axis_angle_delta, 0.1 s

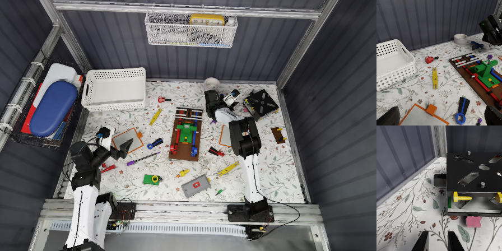R 560 -277 70, 55 -78 -30, -83 -54 -11, 22. L 273 260 201, 84 -49 -24, -50 -86 0, 92. Camera -100 -15 981, 48 -1 -88, 2 -100 2

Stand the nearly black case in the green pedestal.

right position: -0.2 -1.8 -1.8; rotation: -0.69 0.21 -0.69 5.1; gripper: 2.1
left position: 0.0 0.0 0.0; rotation: -0.41 0.91 0.04 0.1
